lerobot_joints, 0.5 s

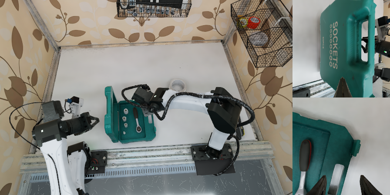R joints 59 101 68 -44 17 38, 228 -18 74, 36 5 -93, 31 -95 7, 50. L joints 16 33 46 -82 43 -4, 123 223 200, 45 -58 -68, 3 -75 66, 0. Camera -175 31 917, 49 -3 -87, -6 -100 0
{"right_j1.pos": 59.0, "right_j2.pos": 100.9, "right_j3.pos": 68.1, "right_j4.pos": -43.6, "right_j5.pos": 16.7, "right_j6.pos": 38.5, "right_grip.pos": 53, "left_j1.pos": 16.2, "left_j2.pos": 33.2, "left_j3.pos": 46.0, "left_j4.pos": -81.6, "left_j5.pos": 43.1, "left_j6.pos": -4.3, "left_grip.pos": 0}

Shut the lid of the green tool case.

{"right_j1.pos": 38.0, "right_j2.pos": 82.9, "right_j3.pos": 51.6, "right_j4.pos": -24.2, "right_j5.pos": 5.6, "right_j6.pos": 8.1, "right_grip.pos": 64, "left_j1.pos": 16.2, "left_j2.pos": 33.2, "left_j3.pos": 46.0, "left_j4.pos": -81.6, "left_j5.pos": 43.1, "left_j6.pos": -4.3, "left_grip.pos": 0}
